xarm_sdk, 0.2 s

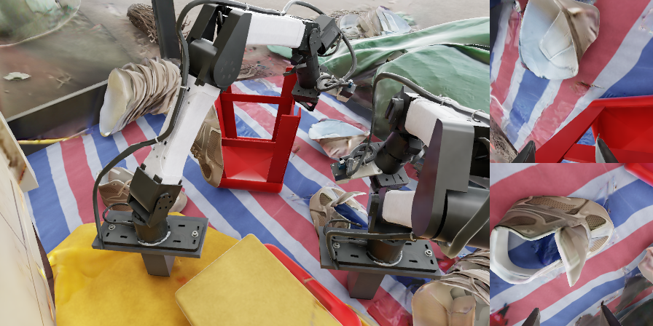R 155 -225 199, 29 13 -95, 91 28 32, 46. L 422 -109 246, 37 -25 -90, -85 30 -43, 45. Camera -415 0 734, 75 7 -66, 10 -100 0
right.set_servo_cartesian([154.8, -224.7, 199.2, 161.2, -2.4, 107.7])
right.set_gripper_position(428)
left.set_servo_cartesian([421.6, -108.7, 246.1, -154.1, -5.5, -112.5])
left.set_gripper_position(414)

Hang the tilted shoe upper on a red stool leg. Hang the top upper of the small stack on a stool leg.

right.set_servo_cartesian([154.8, -224.8, 199.2, 161.3, -2.3, 107.7])
right.set_gripper_position(417)
left.set_servo_cartesian([427.0, -126.2, 218.0, -156.3, -4.9, -110.9])
left.set_gripper_position(415)
